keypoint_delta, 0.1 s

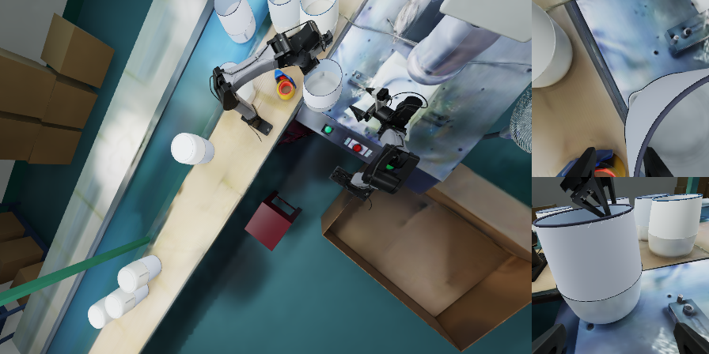R 173 852 309, -73 15 67, 68 11 72, 92. L -23 803 467, 36 88 30, 48 10 -87, 42. Camera 982, -28 96 -4, 96 28 0

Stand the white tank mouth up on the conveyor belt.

R500500500500500500500500500 L502510497501498500506500493
